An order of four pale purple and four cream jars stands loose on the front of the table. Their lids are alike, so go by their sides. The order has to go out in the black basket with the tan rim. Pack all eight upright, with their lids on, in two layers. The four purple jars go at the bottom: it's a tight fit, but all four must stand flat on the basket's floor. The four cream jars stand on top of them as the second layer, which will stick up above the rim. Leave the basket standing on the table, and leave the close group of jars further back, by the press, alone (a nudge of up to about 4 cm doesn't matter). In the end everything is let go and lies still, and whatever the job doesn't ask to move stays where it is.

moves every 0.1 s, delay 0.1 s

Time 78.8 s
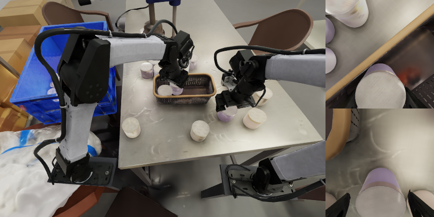C556 R564631329497599513599501517085 L515628363522593529578500438066

L500505499
L500504499
L500504499
L500504499
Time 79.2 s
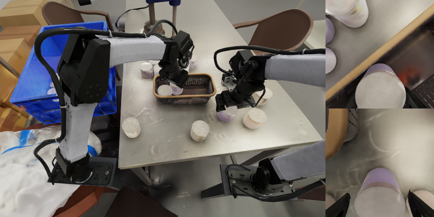C556 R565631329498599513599500516084 L515628363523593529578500438066

L500504499
L500504499
L500504499
L500504499
L500504499
L500504499
L500504499
L500504499
L500503500
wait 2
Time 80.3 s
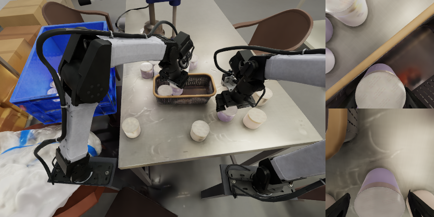C556 R565631329498599513599500516084 L514629363522593528578500438066

hold
hold
R499491507504500501473 L500498500500500500514
R497482514508500502473 L500496500500500500508
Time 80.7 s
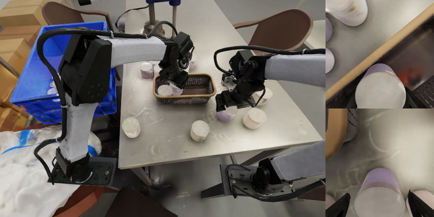C556 R565631329498599513599500516070 L514629363522593528578500438069

R497483513508500502488 L500496500
R497483513507500502493 L500496500
R498483511507500502492 L500496501
R498483511507500502492 L500496500
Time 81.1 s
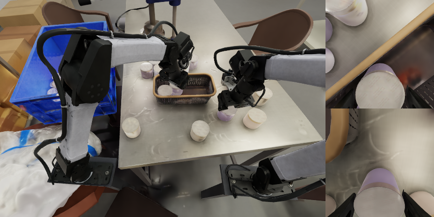C556 R565631330498599514599500516066 L514629363522593528578500438074

R498483511507500502490 L501486501502500498500
R497484511506499501490 L501475501503500496500
R497486510505499501490 L501463501505500495500
R498490507504500501490 L501451501507500493500
